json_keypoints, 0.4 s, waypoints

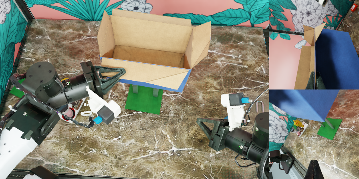R 192 -156 249, 55 69 -47, 36 -70 -61, 0. L 274 68 361, 45 -89 -7, -16 0 -99, 3. Camera -3 3 873, 41 5 -91, 6 -100 -2
{"right": {"points": [126.5, -239.1, 306.3, 188.6, -149.2, 255.6, 195.8, -163.3, 243.3]}, "left": {"points": [219.8, 174.3, 370.1, 272.0, 67.6, 350.0, 275.5, 67.5, 372.3]}}

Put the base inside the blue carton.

{"right": {"points": [127.1, -238.1, 306.4, 188.6, -147.4, 256.5, 195.9, -161.3, 244.2]}, "left": {"points": [218.0, 174.8, 364.5, 269.1, 67.6, 344.6, 272.6, 67.5, 364.3]}}
